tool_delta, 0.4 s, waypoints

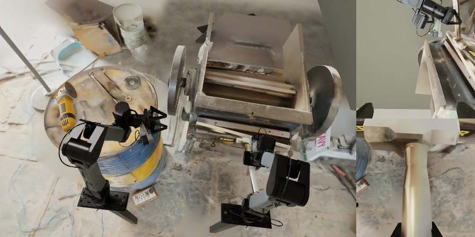R 384 1015 386, 3 93 37, 99 2 -12, 27. L -42 803 474, 100 1 -4, -1 100 -3, 92. Camera 988, 2 85 52, 100 -2 0

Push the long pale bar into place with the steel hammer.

R512499482498509501473 L500500500500500500499
